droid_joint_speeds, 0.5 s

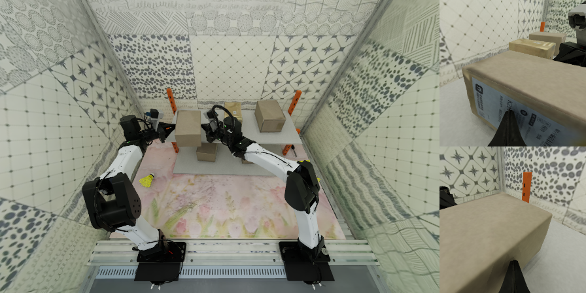R joints 40 122 107 10 -12 -3, 484 138 306, 62 78 -12, 78 -62 1, 0. L joints 16 100 79 5 69 15, 477 276 313, 59 -80 -11, -81 -59 2, 0. Camera -36 57 783, 63 0 -77, 0 -100 0

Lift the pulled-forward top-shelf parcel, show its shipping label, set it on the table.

[-0.01, -0.44, -0.56, 0.09, -0.25, -0.06, 1.00, -0.01, -0.38, -0.25, -0.48, 0.15, 0.38, 1.00]
